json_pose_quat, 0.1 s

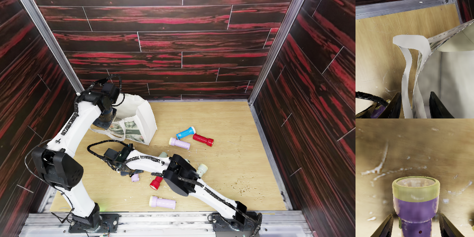R 243 168 20, 27 4 -96, 16 -99 1, 61. L 386 284 239, 31 35 -88, 93 -29 22, 36. Camera -119 -59 886, 63 0 -78, -1 -100 -1
{"right": {"position": [0.243, 0.168, 0.020], "rotation": [0.008, -0.987, -0.080, -0.137], "gripper": 0.061}, "left": {"position": [0.386, 0.284, 0.239], "rotation": [0.045, -0.767, -0.594, -0.240], "gripper": 0.036}}

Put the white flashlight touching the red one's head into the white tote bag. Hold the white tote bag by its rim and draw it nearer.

{"right": {"position": [0.242, 0.167, 0.018], "rotation": [0.006, -0.987, -0.083, -0.136], "gripper": 0.060}}
